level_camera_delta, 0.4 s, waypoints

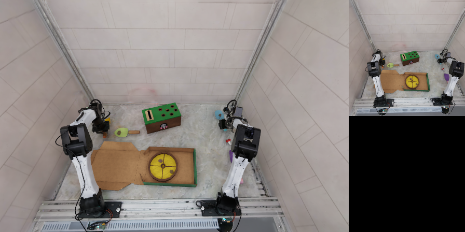R 370 873 657, -9 82 56, -99 -2 -13, 59. L -477 869 577, -5 99 9, -97 -3 -26, 23. Camera 893, 1 77 64, 100 -1 0

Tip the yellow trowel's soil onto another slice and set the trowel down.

R503508495499502498501 L494509533514499502477
